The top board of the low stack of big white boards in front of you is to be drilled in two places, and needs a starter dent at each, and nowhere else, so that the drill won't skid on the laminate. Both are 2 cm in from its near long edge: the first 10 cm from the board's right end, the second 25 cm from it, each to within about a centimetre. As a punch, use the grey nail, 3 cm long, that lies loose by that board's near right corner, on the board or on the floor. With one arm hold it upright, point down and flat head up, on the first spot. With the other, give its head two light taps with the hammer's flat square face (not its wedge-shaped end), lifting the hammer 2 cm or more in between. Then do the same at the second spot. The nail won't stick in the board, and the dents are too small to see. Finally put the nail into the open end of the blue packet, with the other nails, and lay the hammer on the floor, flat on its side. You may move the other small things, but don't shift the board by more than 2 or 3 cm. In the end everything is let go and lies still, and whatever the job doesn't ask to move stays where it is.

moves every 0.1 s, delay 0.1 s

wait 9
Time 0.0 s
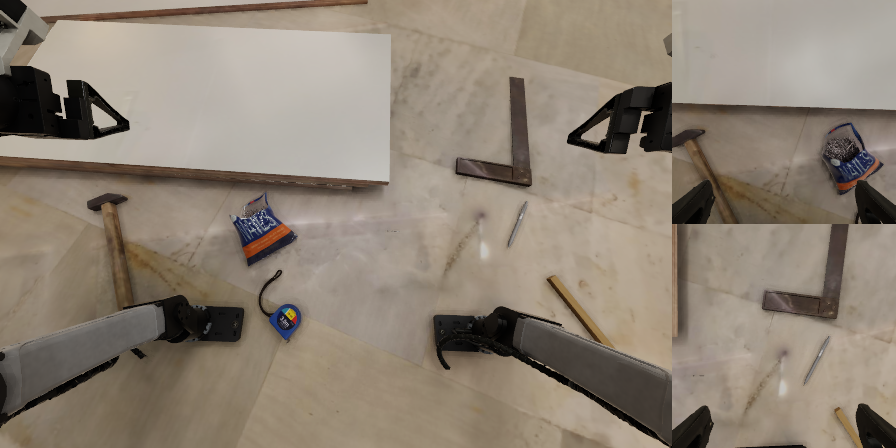C571 R591567302501590544600501495093 L412567309501589545600501496093

R495505500499496499495 L496503500501499500461
R489510499499493498495 L492507499502497500461
R480519498498486497495 L481515498504494500480
R472523497498480495495 L473519496507491500500
R469523497500476494495 L468521497510490500500
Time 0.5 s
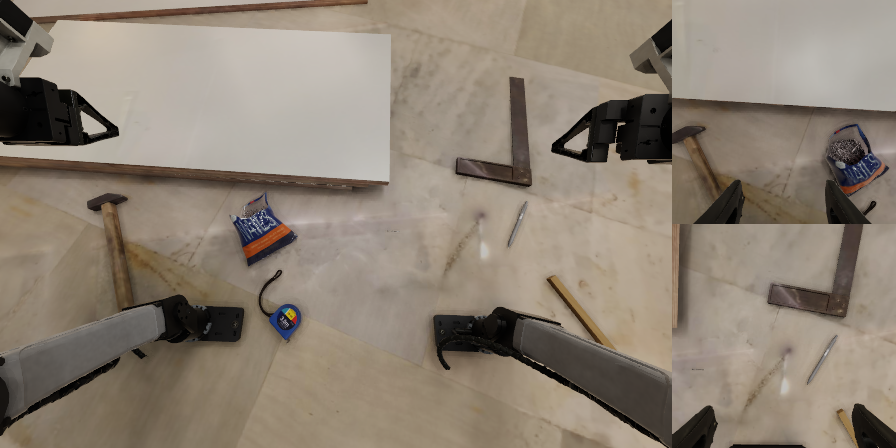C571 R587573302498591540600501502087 L408571308499589545600501501055

R469523498501475493495 L467520500512492501500
R480514499502482494495 L477511505511496501500
R481514500502482494495 L476510507511496502500
R479516501502481494495 L474512507512496503500
R482514499501483495495 L478511504510496503500
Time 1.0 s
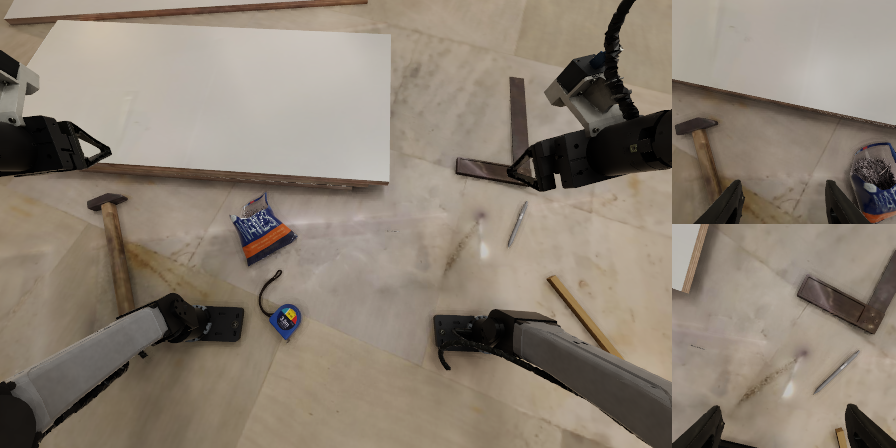C571 R575583301492593536595496532078 L395582306492585552599500516055

R480515499501482494495 L476512503510496504500
R478516500502481494495 L473512505511496505500
R481514499501483495495 L477510504510497504500
R480516498501482495495 L475511504510497504500
R478517499502481495495 L472511505511497505500
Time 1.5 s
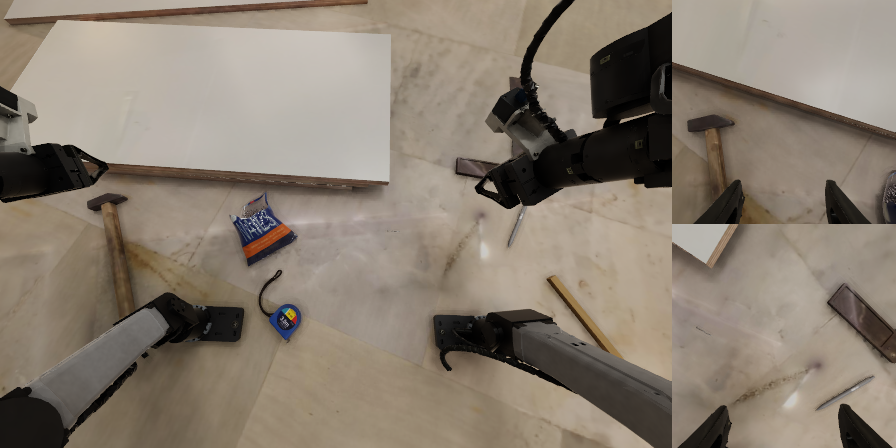C571 R567591300489594533585492552069 L386590305485581557597501525055

R481515498501484496495 L477509504509498505500
R479516498501482495495 L475511504509498506500
R478518500502480495495 L472511505511498507500
R481517499501483496495 L475510503509498506500
R479520499500482495495 L473511503509498507500
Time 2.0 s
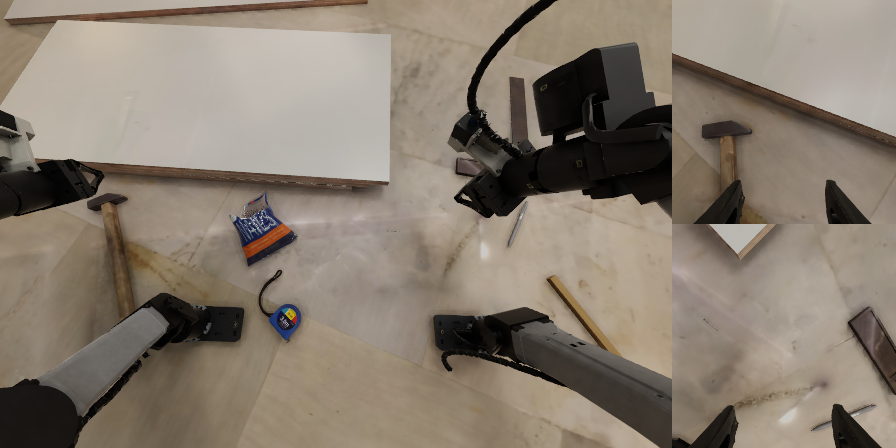C571 R558599299487595530570488571061 L376600303477576560594502533055

R477522501500481495495 L470511506510499508500
R479520500500483495495 L475511505508499506500
R478523499499482495495 L473515504508499506500
R476523500500481495495 L470513505509499508500
R480519500500484496495 L474510504508500508500
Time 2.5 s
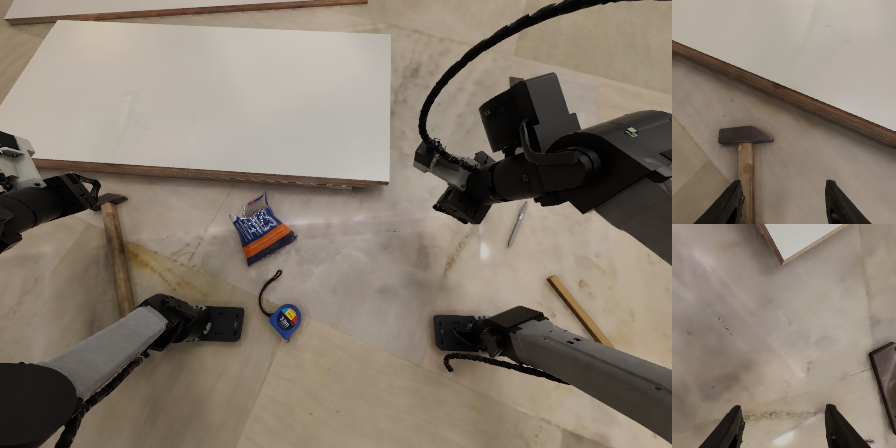C571 R550606299485595527554486583053 L368606303471571564593504538055

R478523499500482495495 L472513503508500508500
R476524499501480494495 L469512505509500510500
R480521498500483495495 L474509504507500509500
R478524498500482495495 L474512503507500509500
R476525499501481495495 L472510504508501510500
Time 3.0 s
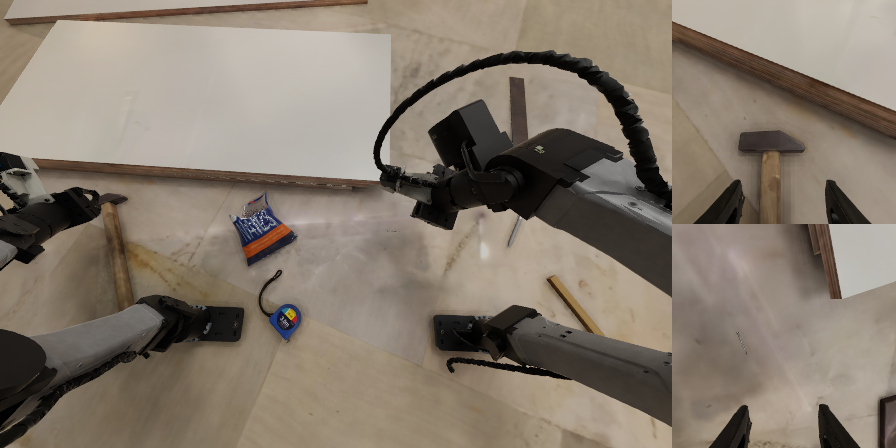C571 R541615298484596522533484593044 L358615302464566566590507542055

R479521498500484495495 L475508502507501508500
R482524496498485494495 L481512502504501506500
R488523497497488494495 L487509504504502505500
R491522496497490495495 L490509503503502504500
R495522494495492495495 L494512500501502501500
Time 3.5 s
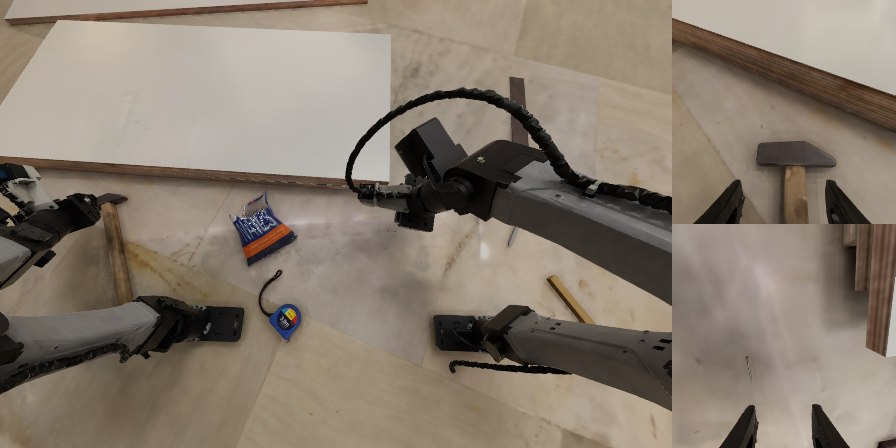C571 R533623298486597518515484598036 L350622302460562568589509544055

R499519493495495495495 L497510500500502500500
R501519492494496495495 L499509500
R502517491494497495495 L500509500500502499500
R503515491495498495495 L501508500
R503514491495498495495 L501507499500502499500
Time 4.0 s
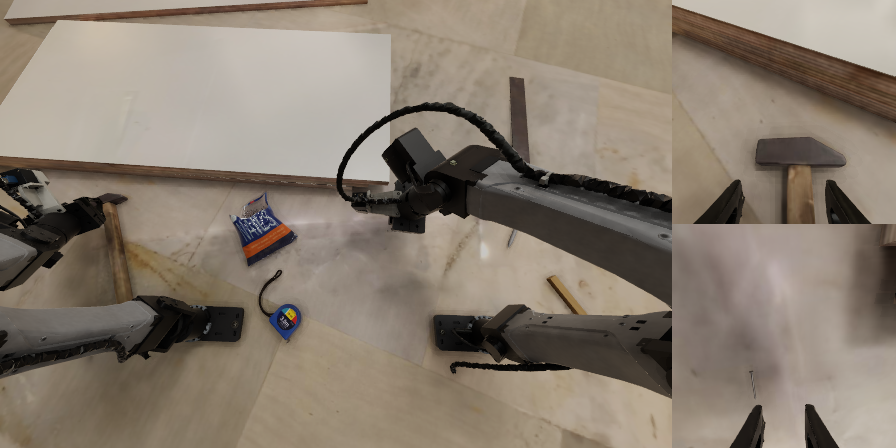C571 R532630297489599513510488599026 L349626302461563567590508544055

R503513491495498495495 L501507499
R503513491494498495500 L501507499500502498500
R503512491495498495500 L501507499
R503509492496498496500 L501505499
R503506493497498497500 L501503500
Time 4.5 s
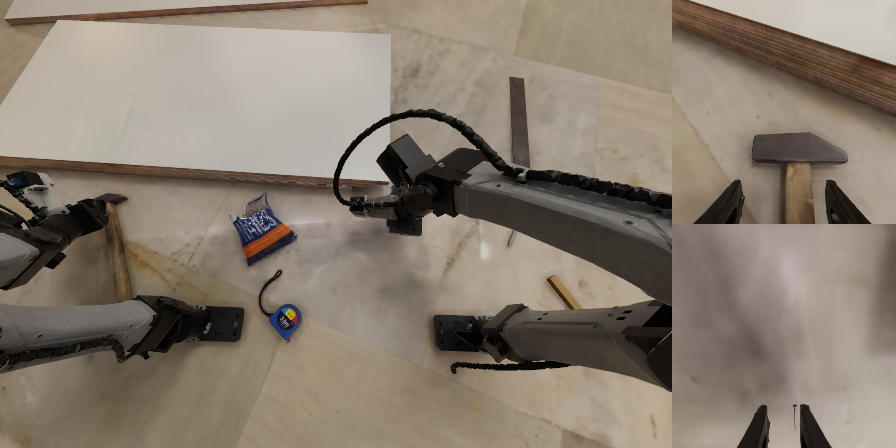C571 R532633296492599509509491599022 L349628302463564567590507543055

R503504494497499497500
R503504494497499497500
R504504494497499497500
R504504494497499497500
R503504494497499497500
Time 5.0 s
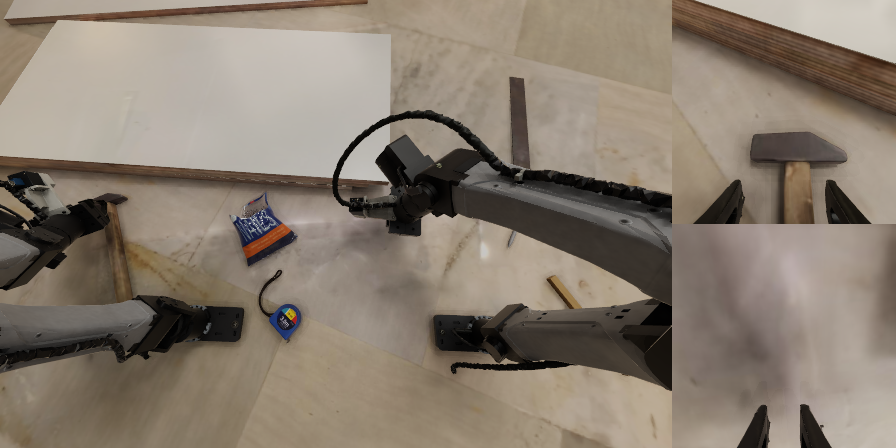C571 R532633296492599509509491599022 L350628302463564567590507543055

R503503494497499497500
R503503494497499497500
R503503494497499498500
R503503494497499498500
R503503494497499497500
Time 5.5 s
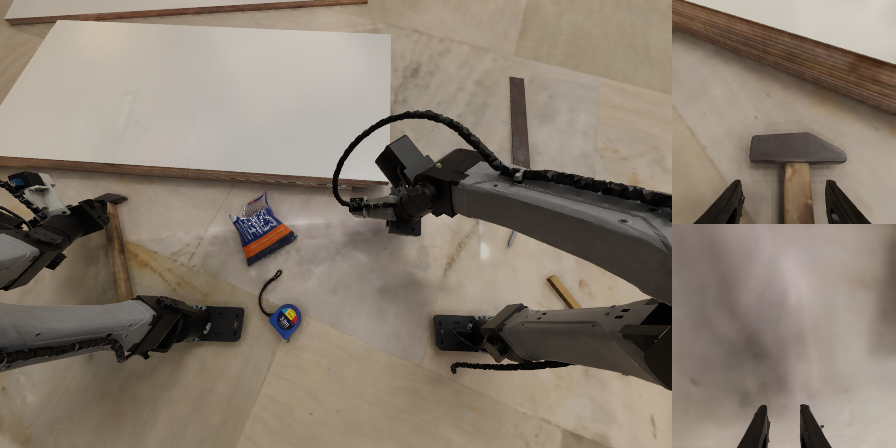C571 R532634296492599509509492599022 L350628302464564568591507542055

R504503494497499497500
R504503494497499497500
R503503494497499497500
R503503494498499497500
R503503495498499497500
R503503494497499497500
R504503494497499498500
R503503494497499498500
R503503494497499497500
R508502498498498497500
R512501501498498497500
R520499509499496497500
R527496516500495497500
R522496513500495497500
R519494513500494497500
R515493513501493498500
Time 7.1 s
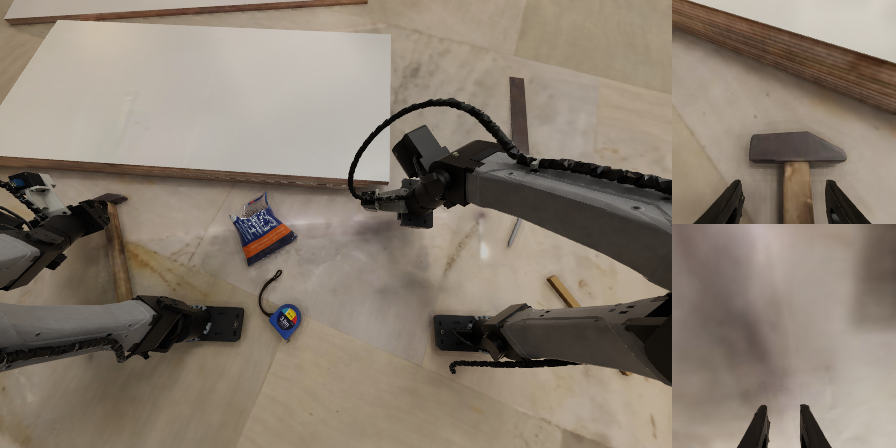C571 R539633300493599510507490599022 L350628302464564568591507542055

R516493513501494498500
R515495509499495498500
R512497506498496498500
R510499505498496497500
R511502503497497497500
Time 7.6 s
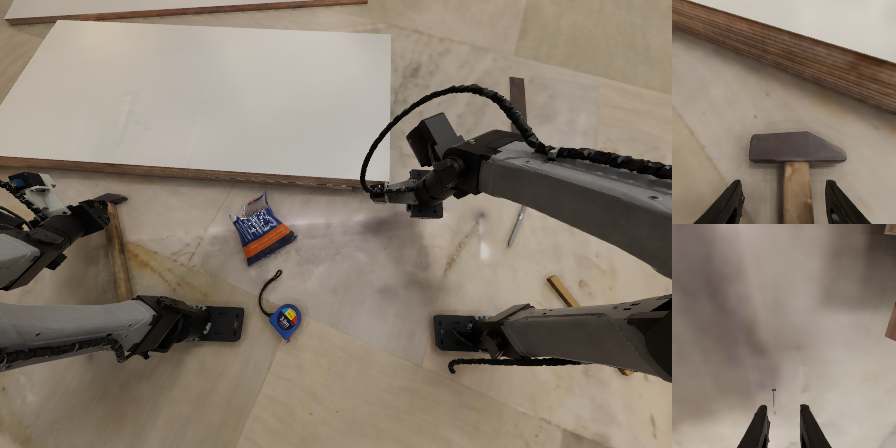C571 R543632306493599513502487599022 L350628302464564568591507542055

R512503501496498497500
R510502501496498497500
R509502500496499497500
R508504499495500497500
R508504497495500497500
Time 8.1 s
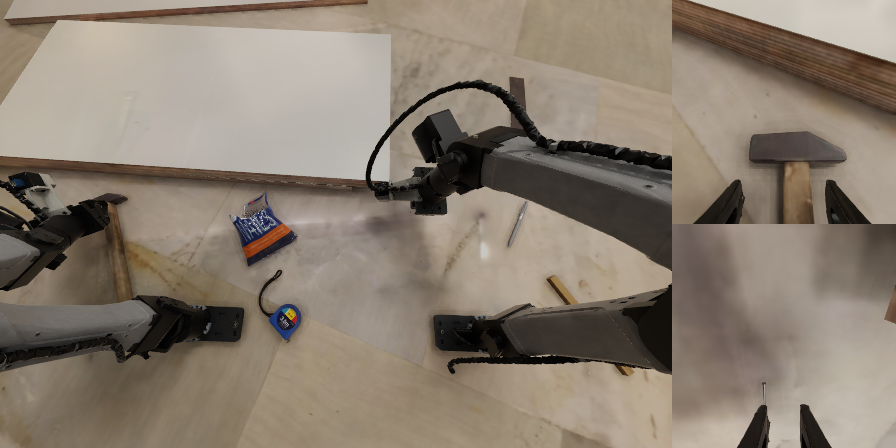C571 R546633307494599512501488599022 L350628302464564568591506542055

R507503497495500498500
R505501496496500498500
R504500496496499498500
R504500496496499498500
R504500496496499498500
R504500496496500498500
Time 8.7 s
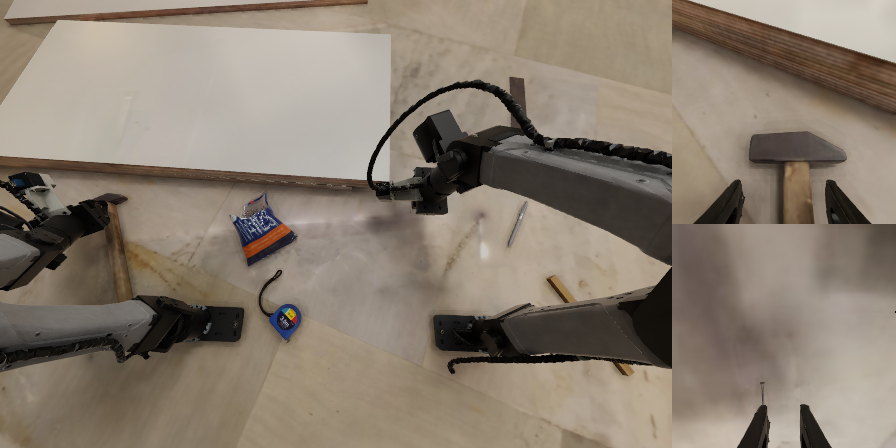C571 R547634308495599511501489599022 L350628302464564568591506542055

R504499496497500498500
R504499496497500498500
R504500496496500498500
R504500495496500498500
R504500495496500498500
R504499495496500498500
R504499496497500498500
R504499495496500498500
R504499496496500498500
R504499496496500498500
R504500496497500499500
R504500495496500498500
R504500495496500498500
R504500495496500498500
R504500495496500498500
R504500495496500498500
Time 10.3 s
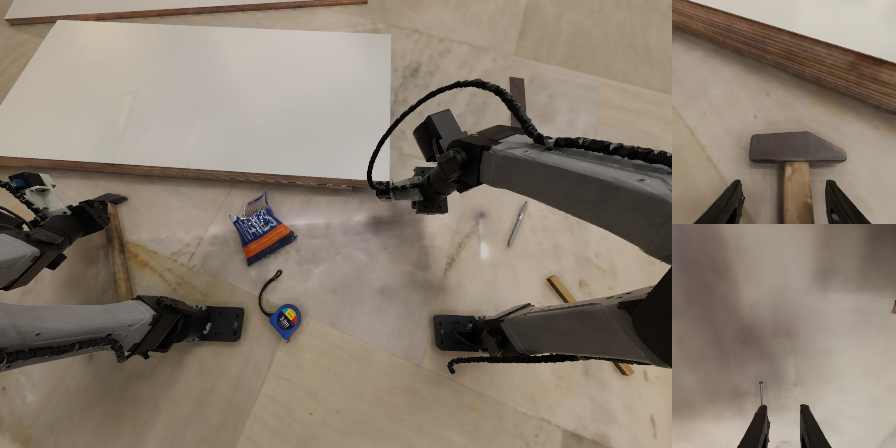C571 R547634308495599511501489599022 L350628302464564568591507542055

R503500495497500499500
R503500496
R502501497
R501500498
hold
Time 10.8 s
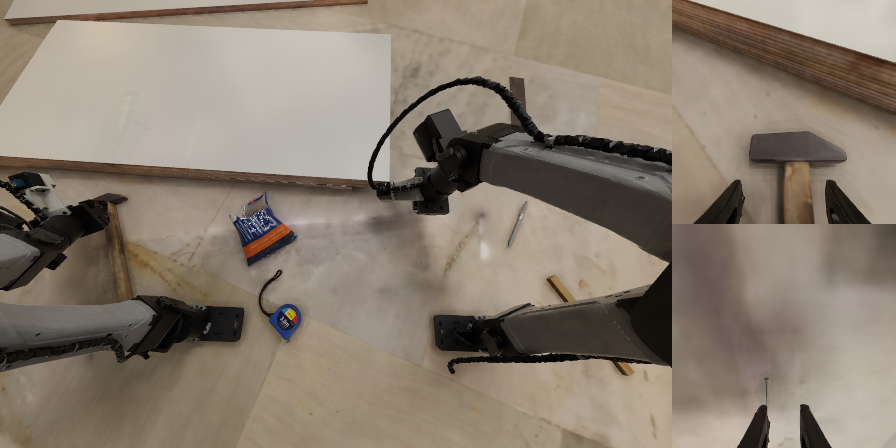C571 R548634307496600508501492600022 L350629302464564568590507542055

hold
R504505496497501499500 L503507499498500498500
R507510494496503498500 L506513498497500496500
R507514493494503498500 L507517497496500495500
R506515492494503498500 L507518498496500494500
R504514492494502498500 L506516499497500495500
R503512492495502498500 L506515500497500495500
R503511492496501498500 L505513500498501496500
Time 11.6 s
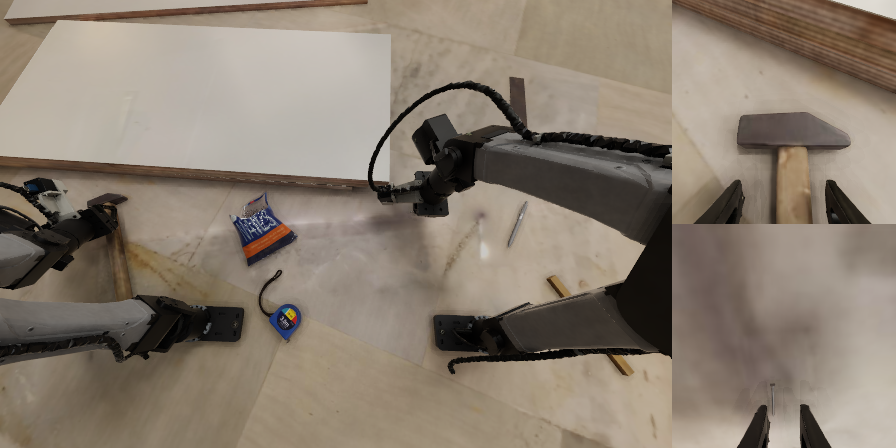C571 R549638306498600503502497600022 L351635300467569565590503543055

R503510493496501499500 L505512500498501496500
R503509493496501499500 L505511500498501496500
R503510493496501499500 L505511501499501496500
R503510492496501499500 L503503502500501499460
R502510492496501498500 L501497503501501500460
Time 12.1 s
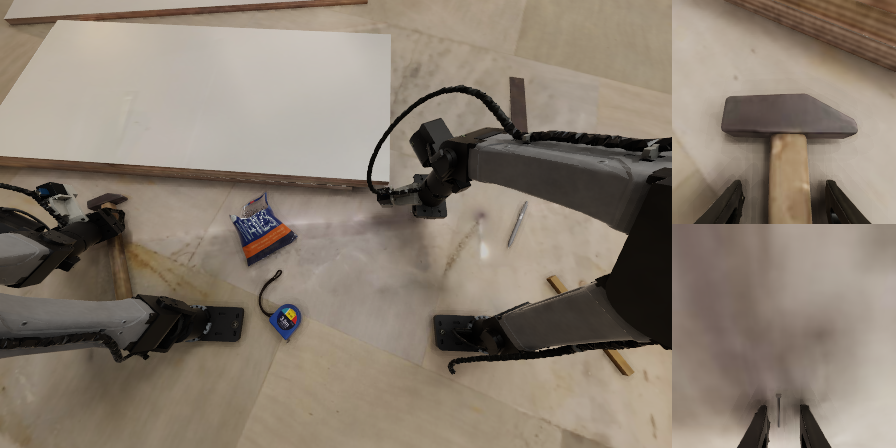C571 R550640305499600500502500600022 L352639300470572563590501543045

R503512491495501498500 L502497502501501500465
R503514490494501498500 L501498502500500500479
R503514490494501498500 L501498502500500500479
R503514490495501498500 L501498502500500500479
R503512491496501499500 L501490502
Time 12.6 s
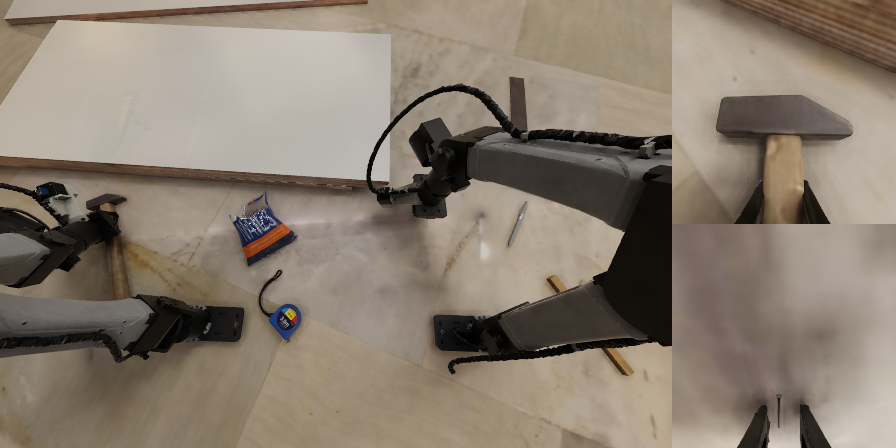C571 R550640305500600499502501600022 L352639300470572563591500542022

R503510492497501499500 L501483502
R502509492497501499500 L501478501
R502508493 L499475503
R502507493498501499500 L495473506502501503490
R502507493 L492472509504501504490
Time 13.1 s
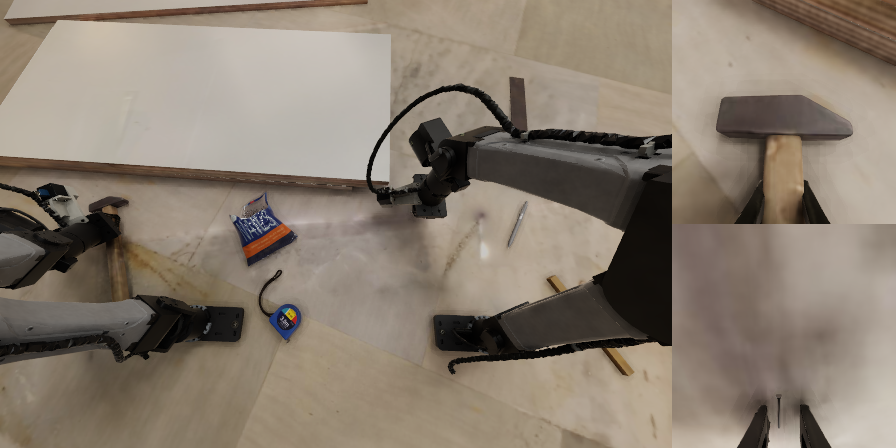C571 R550640305500600499502501600022 L355638297473576560590497544022

R502507493498501499495 L490473510505501506490
R502507493498501499495 L488473512506502507490
R502507493498501499495 L488474513506502507490
R502507494498501499495 L487474513506502508490
R502507494498501499495 L488474513506502508490
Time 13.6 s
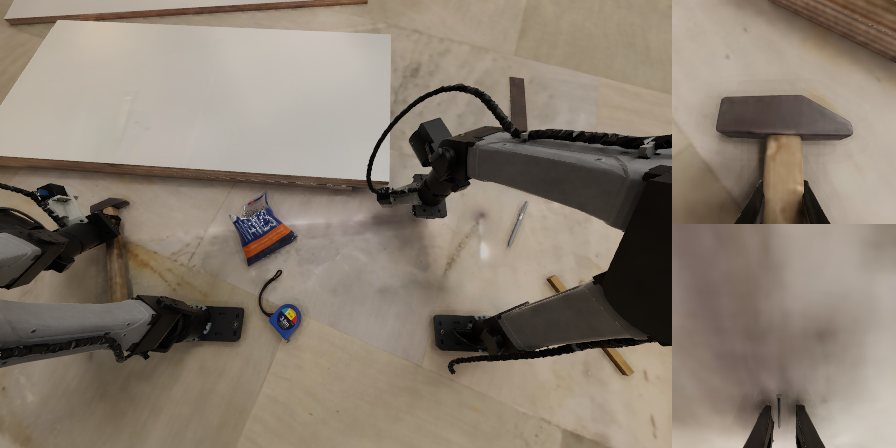C571 R550640305500600499502501600016 L356638297474577559590497544022

R502506494498501499495 L487474513506502508490
R502507494498501499495 L487474513506502508490
R502506494498501499495 L487474513506502508490
R502506494498501499495 L487474513506502508490
R502507494498500499495 L487474513506502508490
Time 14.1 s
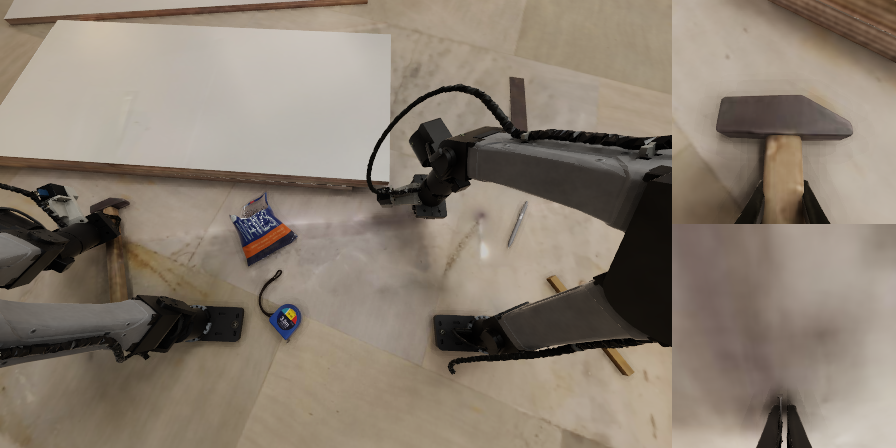C571 R550640305500600499503501600002 L356638297475577558590496544022

R502507494 L487475513507502508490
R502507494 L487476512507501508490
R502506495 L490482510506501506490
R502506494 L493487508505501505490
R501505495499500500509 L493491508504501504490
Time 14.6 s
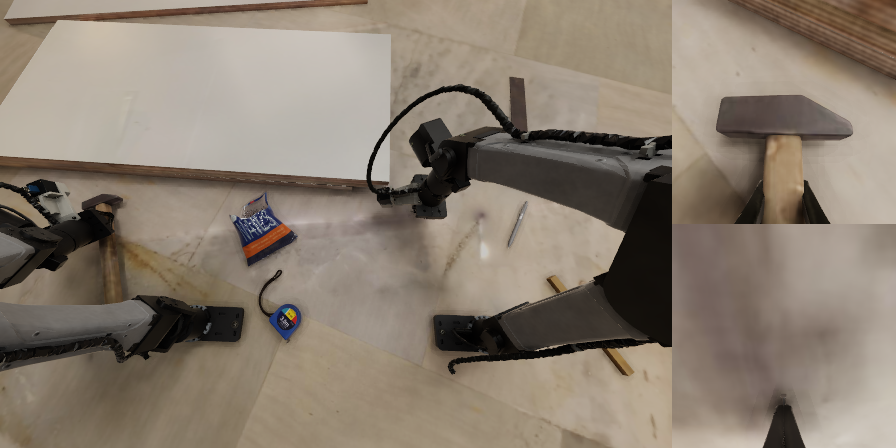C571 R550640305500600499503501600001 L354634298472575560590498544022

R501505495 L493494508504501504490
R501504496 L493497508504501504490
R501503496 L493500508504501504490
R501503496 L493500507504501504490
R501503496 L495501506504501503490
R501503496 L497501505503501502490
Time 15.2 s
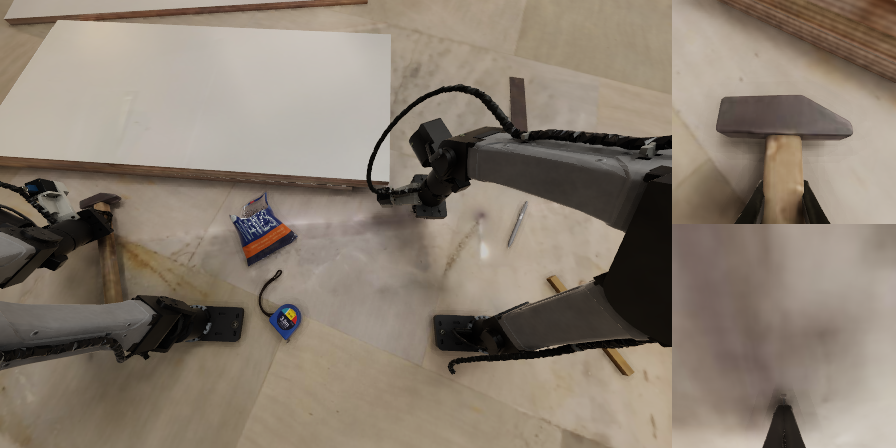C571 R550640305500600499503501600001 L353634298471574561590499544022

R501503496 L497501505503501502490
R501503496 L498501505503501502490
R501503496 L498501505503501502490
R501503496 L498501505503501502490
R501503496 L499502504503501501490
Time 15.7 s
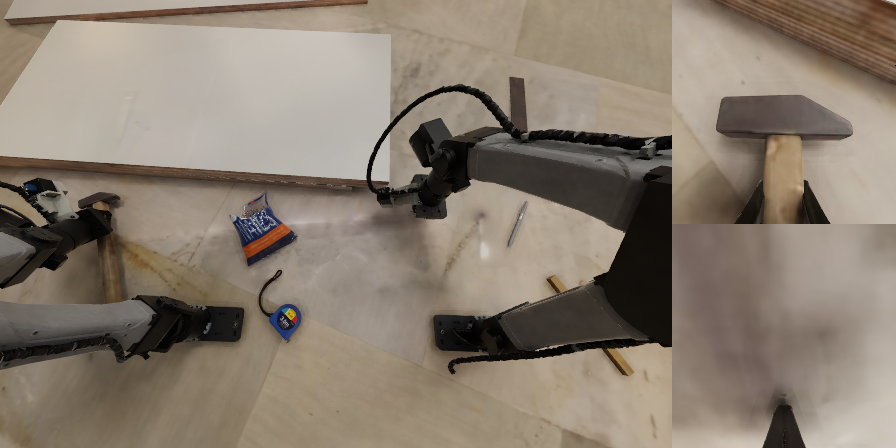C571 R550640305500600499503501600001 L353634298470573561590500544022

R501503496 L499502504503501501490
R501503496 L500502504
R501503496 L501502504
R501503496 L501502503
R501503496 L501502503
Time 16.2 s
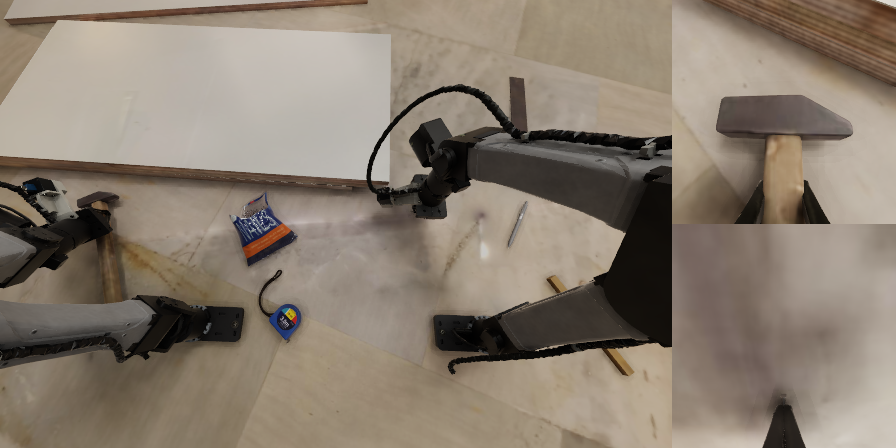C571 R550640305500600499503501600001 L352634299470573561590501544022

R501503496 L501502503
R501503496 L502502503
R501503496 L501502503
R501503496 L501502503
R501493496502502500500 L502492505
R501484497505504501500 L503481508502503500490
R498469498511507502500 L504459511502504500490
R495456503516509503500 L503436516503505501490
R490447508520510504500 L503421522504505502490
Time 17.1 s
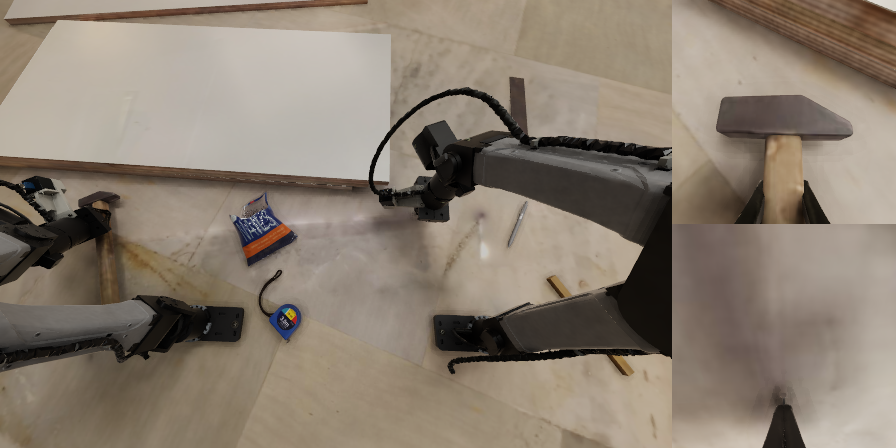C571 R551637303499600503507497600001 L353630299472575561590499543022

R487448509521511505500 L507421522505506501490
R489457507518511505500 L520445523505506494490
R492463506515510505500 L532468523505506488490
R493466507514509506500 L537482525506506484490
R492466507514509506500 L540482528508507484490
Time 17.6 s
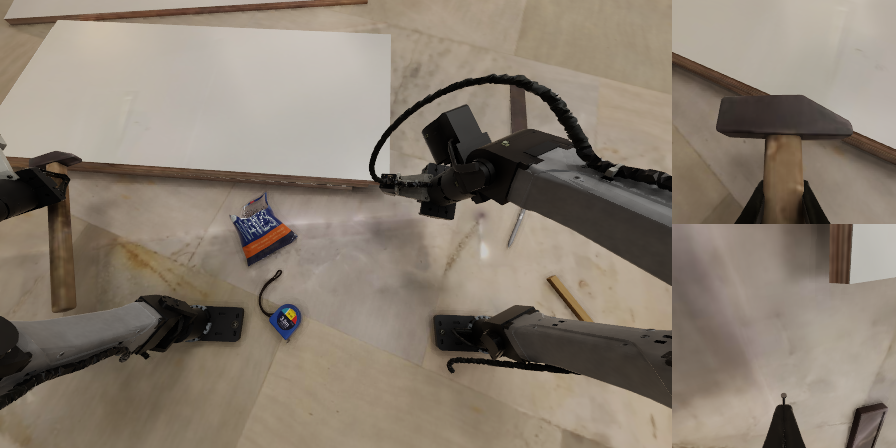C571 R547621305495597526520476595001 L358607310478571567593496535022

R490466507515508507500 L536475531511506485490
R489465508515508508500 L534469535513506486490
R492471509513506507500 L525471527512505490490
R489474511513506507500 L527471526511505490490
R486476513514506508500 L530473526511506488490
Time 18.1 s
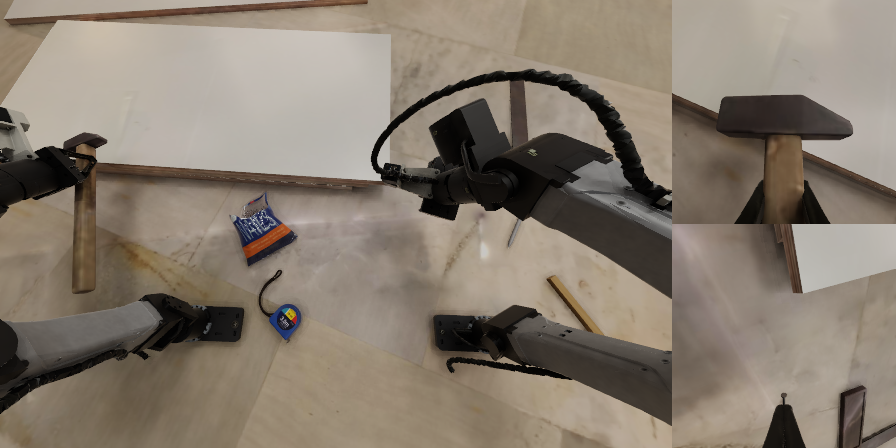C571 R545614305493593535528468590001 L369603318493569572593480529022

R482476513516506510500 L536470530512507487490
R485477513515505509500 L529472525511506490490
R484476515515505510500 L531471524511506489490
R481476517516506511500 L532470524511506488490
R478476517517506512500 L538467527512507487490
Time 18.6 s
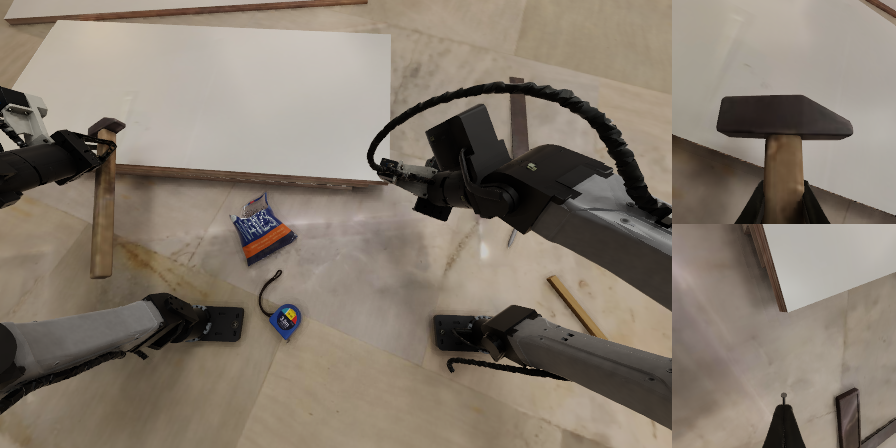C571 R541612307490589544534462586001 L381601325506565575591465523022

R482476515515505511500 L530468524512507491490
R482474517516505512500 L532467523513507490490
R481473518517506513500 L533465522513507489490
R477473518518506515500 L539464524513508487490
R481473516515505513500 L533467520512507490490
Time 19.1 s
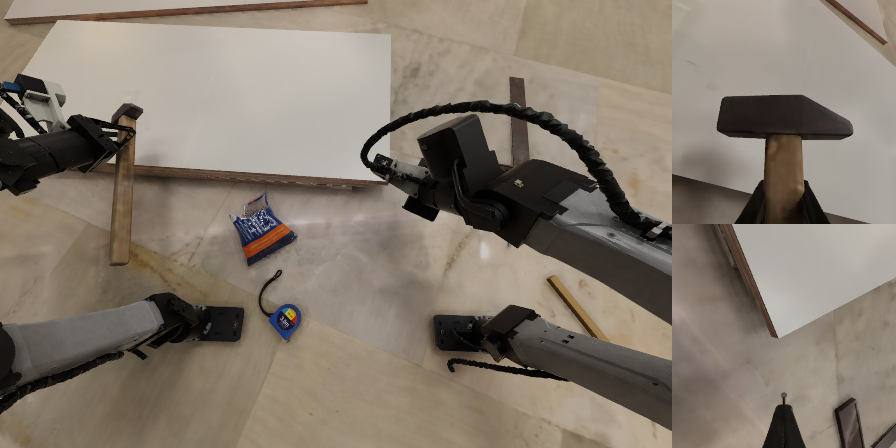C571 R536612309485583554542456580001 L394597332521559578585449516022

R481471517516505514500 L535467518512508489490
R480469518516505515500 L537467516512508488490
R477470517517506516500 L544467517512509487490
R481471516515505514500 L536470513511508490490
R481470516515505515500 L539472510511508489490
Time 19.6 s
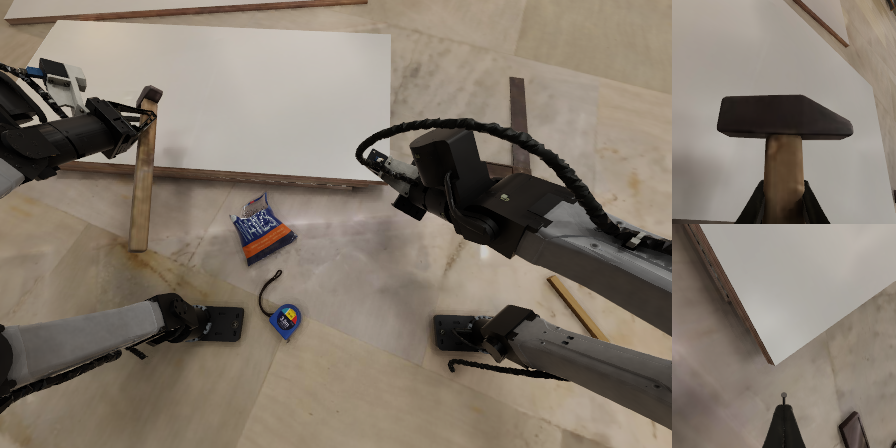C571 R531611311480577561549454574001 L407593337533552578579439508022

R480469517515505516500 L540474507510508487490
R478469517516506517500 L545475507510509485490
R481470515514505515500 L537477506509508488490
R481472515514505516500 L538476505509509488490
R481473515514505516500 L540475504509509487490
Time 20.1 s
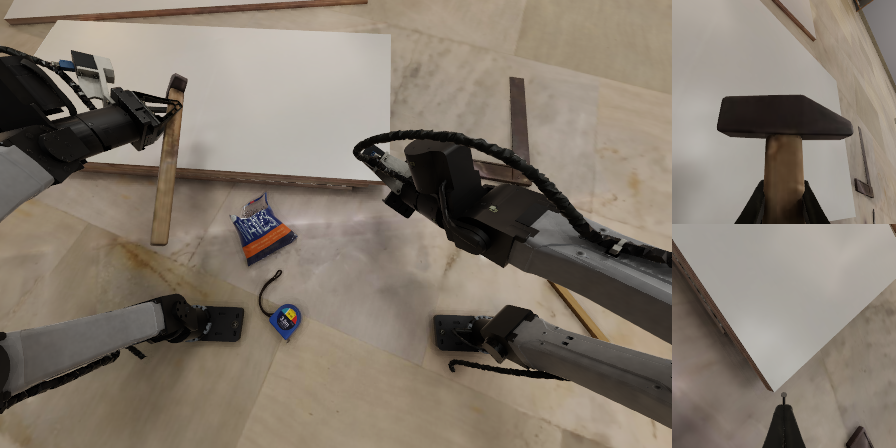C571 R527609313475569568558454568001 L421590340546544577569428500022

R479475515514506518500 L546475503510510486490
R479476515515506519500 L552475500510512484490
R480476516515507520500 L552474497510512483490
R481476515515507520500 L548472497510511483490
R481473516515507521500 L546471496510511483490
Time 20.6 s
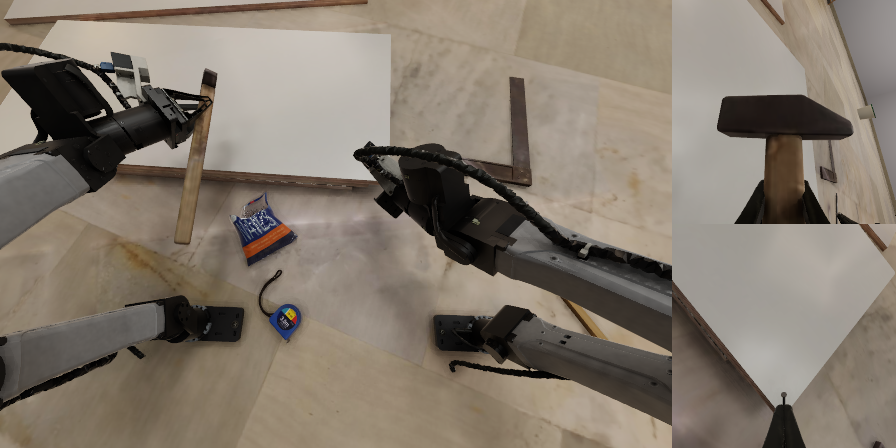C571 R522610315471560574567457561001 L438588340560534572555417493022

R480472516515506522500 L547471495510511483490
R481472515515506522500 L544473494509511484490
R481472514515506523500 L544476492508512484490
R481471514515506523500 L543479491507512483490
R482470513514506523500 L539483491507511484490
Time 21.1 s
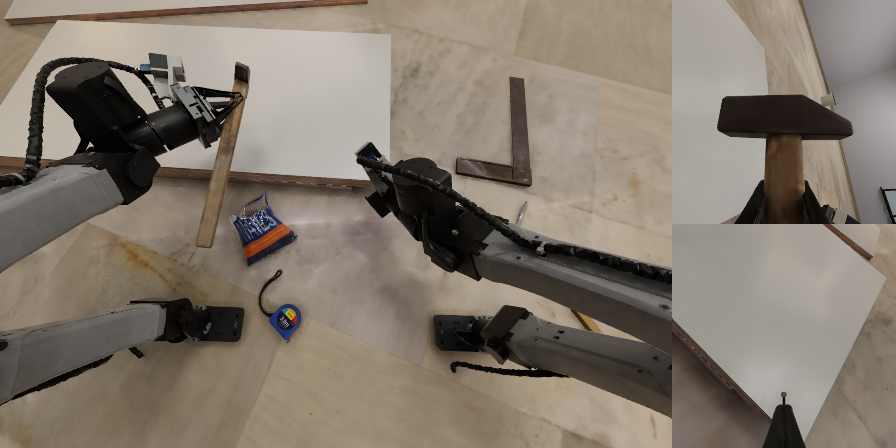C571 R518611317467549581576464554001 L456584337574519564537408484022

R482469514514506524500 L540484488506512484490
R482469513514505525500 L540482486506512483490
R484470512514505523500 L535479488507511485490
R483470511514505524500 L535479484507512484490
R482469511514505525500 L535479482506512483490
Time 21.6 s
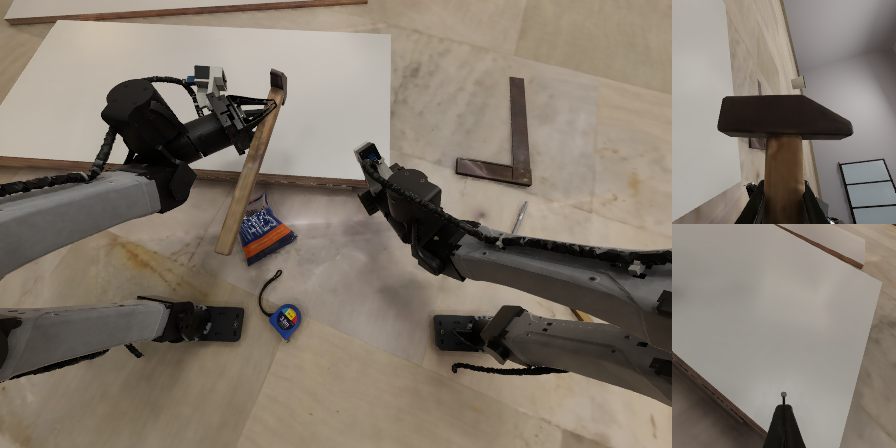C571 R513613320464536586585475547001 L473583332586505551516403482022

R484469510513504524500 L530482483506510485490
R485469510513504525500 L532483480505512484490
R485468509514505527500 L532482478505512483490
R486468508513504524500 L525482482505510485490
R487470507512504523500 L523491481502509488490
